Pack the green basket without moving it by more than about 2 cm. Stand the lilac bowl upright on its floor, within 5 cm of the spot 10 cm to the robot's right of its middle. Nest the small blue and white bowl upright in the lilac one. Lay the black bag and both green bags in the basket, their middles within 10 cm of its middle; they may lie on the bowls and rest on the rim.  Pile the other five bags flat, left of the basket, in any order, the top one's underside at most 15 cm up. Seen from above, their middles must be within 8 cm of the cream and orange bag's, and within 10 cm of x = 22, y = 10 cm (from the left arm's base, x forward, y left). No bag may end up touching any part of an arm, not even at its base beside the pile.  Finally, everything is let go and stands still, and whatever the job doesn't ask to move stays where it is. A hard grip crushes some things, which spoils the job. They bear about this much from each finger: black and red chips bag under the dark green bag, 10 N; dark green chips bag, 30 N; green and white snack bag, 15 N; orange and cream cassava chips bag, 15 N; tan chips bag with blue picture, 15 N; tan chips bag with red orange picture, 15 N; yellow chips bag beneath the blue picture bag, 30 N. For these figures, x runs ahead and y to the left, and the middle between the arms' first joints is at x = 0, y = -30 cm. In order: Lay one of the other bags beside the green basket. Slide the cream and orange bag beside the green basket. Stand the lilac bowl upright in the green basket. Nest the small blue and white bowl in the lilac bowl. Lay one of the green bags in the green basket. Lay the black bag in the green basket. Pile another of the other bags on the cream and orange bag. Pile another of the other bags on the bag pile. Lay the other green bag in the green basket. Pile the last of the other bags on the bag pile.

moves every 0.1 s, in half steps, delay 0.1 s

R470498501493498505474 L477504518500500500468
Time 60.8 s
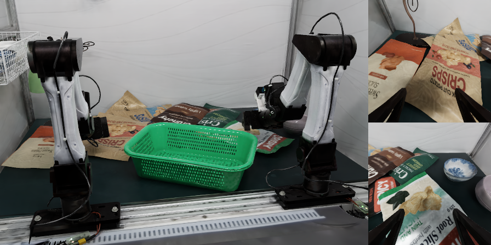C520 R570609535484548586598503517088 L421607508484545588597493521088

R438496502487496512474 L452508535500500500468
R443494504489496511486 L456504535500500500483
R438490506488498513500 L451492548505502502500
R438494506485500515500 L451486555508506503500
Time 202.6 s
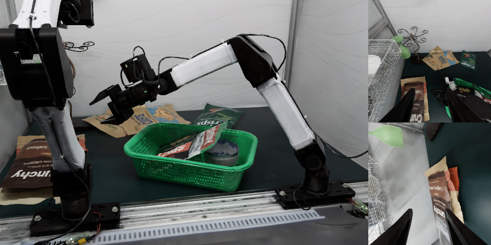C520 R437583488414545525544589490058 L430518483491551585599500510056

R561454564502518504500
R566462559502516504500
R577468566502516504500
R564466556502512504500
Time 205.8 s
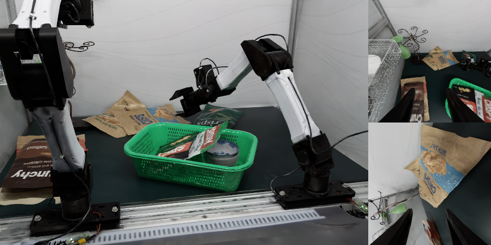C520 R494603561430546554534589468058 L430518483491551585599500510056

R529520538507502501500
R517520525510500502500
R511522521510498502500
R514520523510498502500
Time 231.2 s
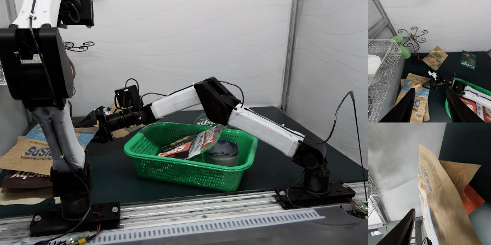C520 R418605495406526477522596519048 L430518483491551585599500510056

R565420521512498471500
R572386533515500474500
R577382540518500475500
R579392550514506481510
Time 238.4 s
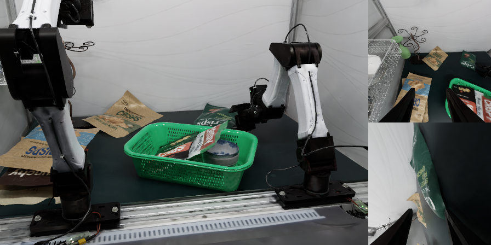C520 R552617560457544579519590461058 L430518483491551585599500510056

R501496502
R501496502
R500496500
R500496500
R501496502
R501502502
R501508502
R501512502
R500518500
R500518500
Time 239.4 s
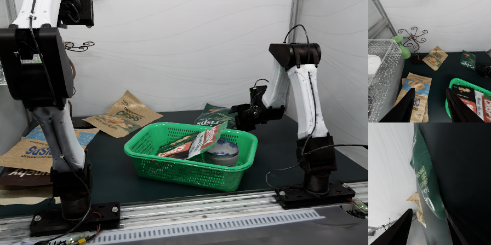C520 R552618560457543579519590461058 L430518483491551585599500510056

R500516500
R500516500
R500516500
R500516500
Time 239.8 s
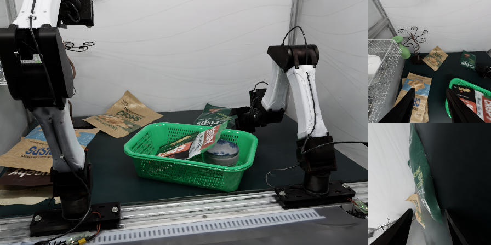C520 R552620560457543579519590461058 L430518483491551585599500510056

R500522500
R501528497
R500500500500500500500
R500500500500500500500
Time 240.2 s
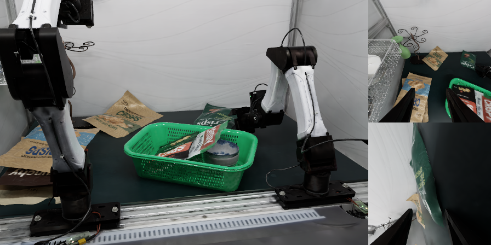C520 R552620561456540581518592465058 L430518483491551585599500510056

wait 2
R498510505
R494518511
R489520520
R485522526
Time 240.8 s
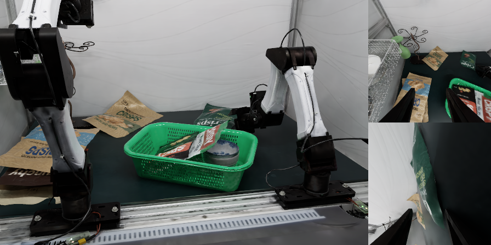C520 R551620562456538581518592466058 L430518483491551585599500510056

R482524525
R483524522493500499500
R481524523490502498500
R479524522490502498500
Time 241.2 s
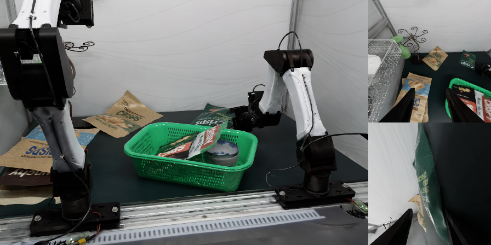C520 R550620567456536582518593469058 L430518483491551585599500510056

R474522526488502498500
R472520531488502498500
R471518534488502498500
R470514536488502498500
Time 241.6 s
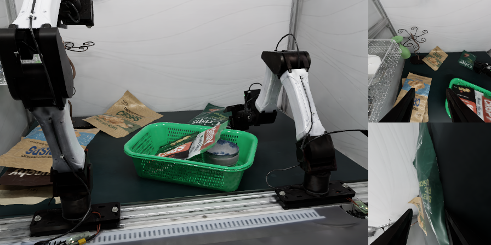C520 R547620572456536582518593468058 L430518483491551585599500510056

R477516523491502499500
R485516511491502499500
R490500502497502503495
R491482499500502506495
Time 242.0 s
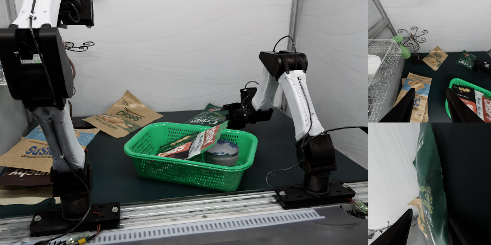C520 R545620575456537582519593468058 L430518483491551585599500510056

R491466499506502508494
R491450499511502511494
R490434502516502513494
R490418506519502516494
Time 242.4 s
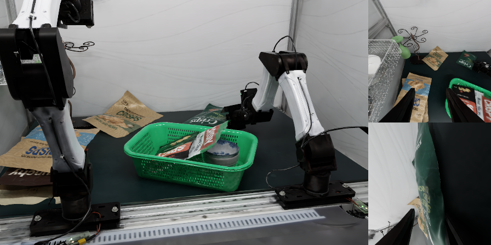C520 R545620574456537582517593467049 L430518483491551585599500510056

R489418509519502514494
R489426509515500511494
R490438508512500508494
R490448506511500506494
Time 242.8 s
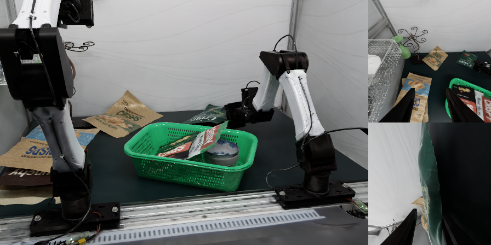C520 R545617575455533583514594471041 L430518483491551585599500510056

R490450506509500507494
R490450506509500507494
R492450506509500507494
R492450506509500507494
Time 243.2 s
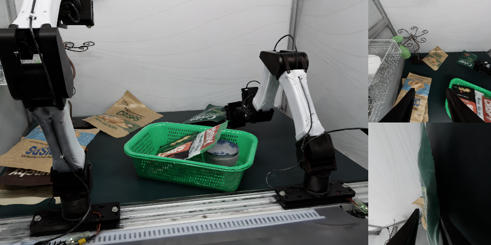C520 R545616575455532583514595471032 L430518483491551585599500510056

R492452506509500507500
R489452505509500507500
R489452505509500507500
R489452505509500505500
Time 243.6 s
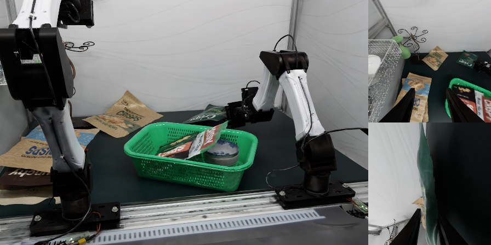C520 R545616575455532584514595471028 L430518483491551585599500510056

R491454504509500505500
R491454504509500505500
R491454504509500505481
R492454506509500505481
R491454504509500505491
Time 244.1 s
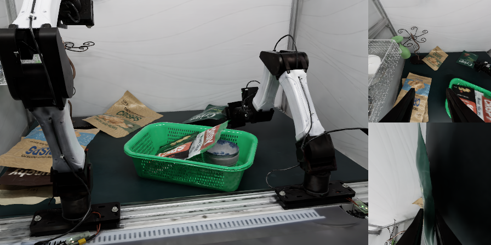C520 R545616575455532584514595471016 L430518483491551585599500510056

R491456504509500505500
R491458504509500505500
R491460504509500505500
R491462504509500505505
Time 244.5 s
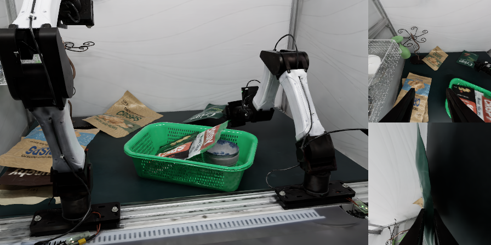C520 R545615575455531584513595472013 L430518483491551585599500510056

R491462504509500505500
R491462504509500505500
R491462504509500505500
R491462504508500503500
R491464504508500503500
R491470504506500504500
R493478505
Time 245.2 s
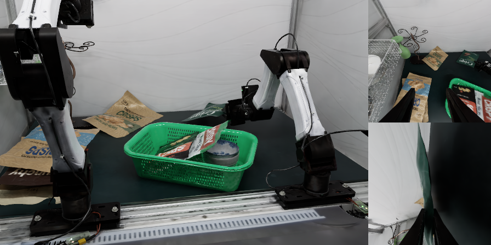C520 R545613575455530584512595472012 L430518483491551585599500510056

R493480505
R493480505
R486470482
R476458458
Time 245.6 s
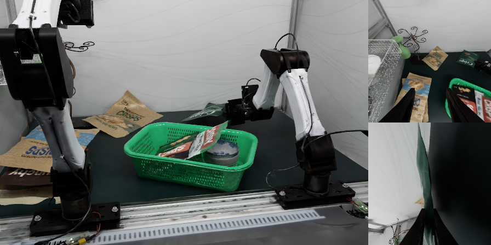C520 R545613575455530584511595472012 L430518483491551585599500510056

R470440439
R467428436
R478416431502494499500
R490416422497490499500
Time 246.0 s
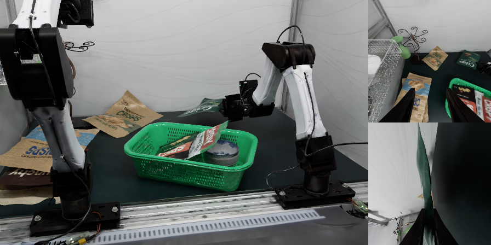C520 R539603565452527584511596476012 L430518483491551585599500510056

R497424404490480496500
R493436388482470494500
R488452375477462492500
R484462368475458491500
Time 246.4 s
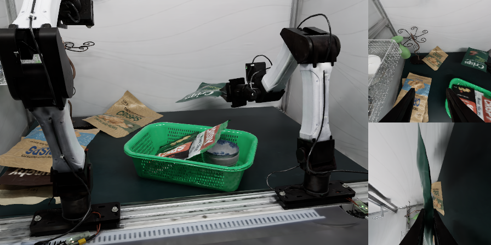C520 R539583550445523580511597479012 L430518483491551585599500510056

R486472365471454488500
R486480365469450487500
R486492376466446486500
R489498390466442486500
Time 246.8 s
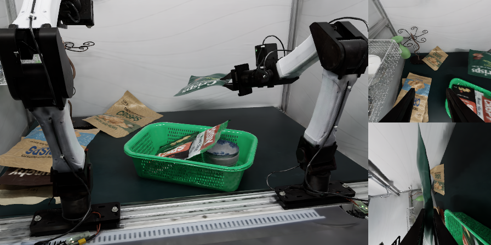C520 R536569531430528566518596478012 L430518483491551585599500510056

R490500413467440488500
R490502424470440491500
R489506431471438493500
R489514437471438493500
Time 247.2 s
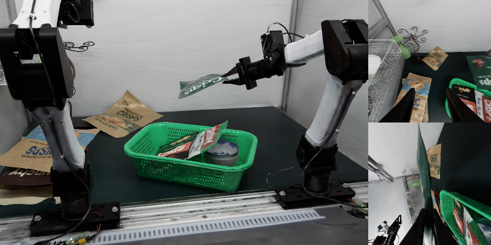C520 R535565520417537543528593475012 L430518483491551585599500510056

R491518441469438493500
R493516440470438495500
R492512434469438498500
R492510428470438500500
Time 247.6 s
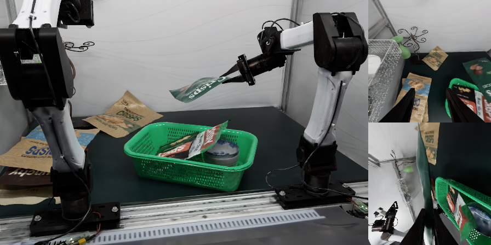C520 R534564515411543516540589477012 L430518483491551585599500510056

R482518408468438500500
R471522393468440500500
R474516407471456503500
R467518410474462504500
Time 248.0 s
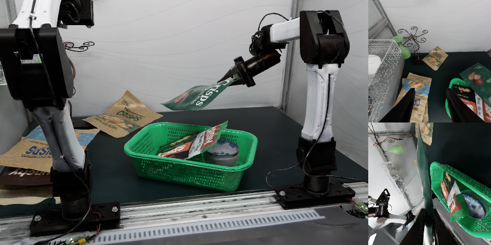C520 R531567507413547487549586483012 L430518483491551585599500510056

R466520419476468504500
R459528422476470504500
R470526439473478503500
R479534455473486503500
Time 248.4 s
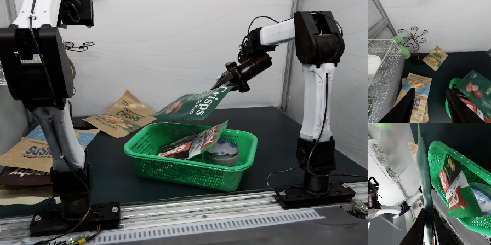C520 R525570496416547471551585490012 L430518483491551585599500510056

R484536467475492502500
R484540467477492503500
R482532473479494502500
R485528480480496504500
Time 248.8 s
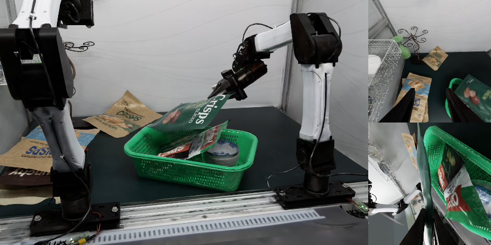C520 R523575492418546466552585490012 L430518483491551585599500510056

R489524485480498504500
R490524487479500502500
R491524484478500500500
R491522484478500500500
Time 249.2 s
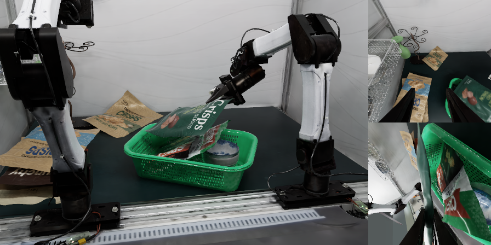C520 R522579491418546465552585492012 L430518483491551585599500510056

R491522484477500501500
R491520484478500500500
R494516485477500501500
R496510484477500501500
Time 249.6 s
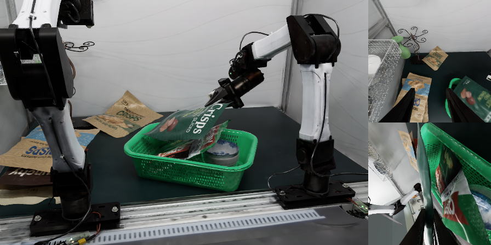C520 R521581491418546465552585492012 L430518483491551585599500510056

R497508486477500501500
R498506484476500499500
R498506484476500499500
R498506484476500499500
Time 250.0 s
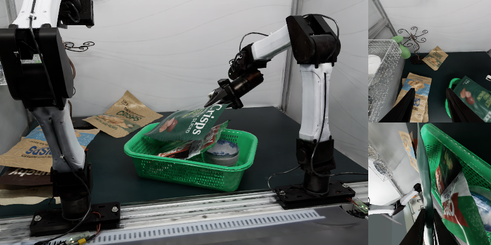C520 R520582491418546465551585492012 L430518483491551585599500510056

R498506484476500499500
R498506484476500499500
R499506483476500499500
R499506483477500501500
R498506484477500501500
R500512478477500501500
R501516476476500499500
R502518473476500499500
R502514473478500500500
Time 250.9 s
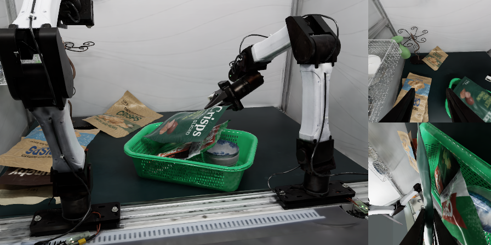C520 R521583491418546465552585491012 L430518483491551585599500510056

R502514473481498501500
R502510473481498501500
R501502476481498501500
R500498478484498502500
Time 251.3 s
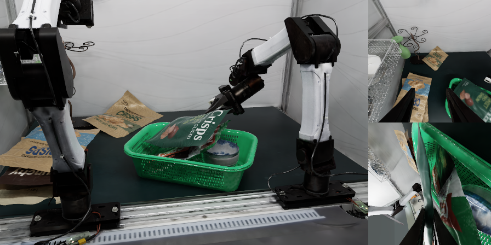C520 R521586489419546464552585489012 L430518483491551585599500510056

R499496481484498502500
R499496481484500502500
R498496479484498502500
R500494478481498501500
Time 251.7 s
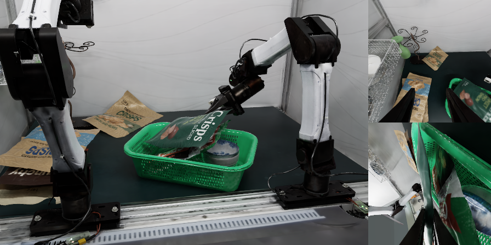C520 R521587489418546465552585490012 L430518483491551585599500510056

R500492478481498501500
R501492480481500501500
R501492480481500501500
R501492480481500501537
R501492480481500501537
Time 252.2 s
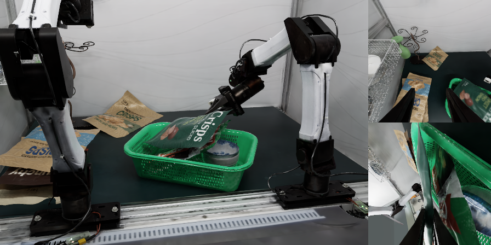C520 R521587489418546464552585490020 L430518483491551585599500510056

R501492480481500501521
R501494480483500501500
R502498484487500499500
R502500488490498498500
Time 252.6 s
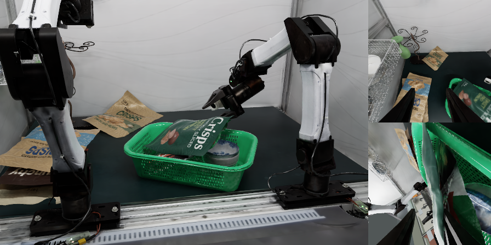C520 R521586488418543463551585486048 L430518483491551585599500510056

R501502491493498499500
R501502493493498499500
R500502496
R500502496
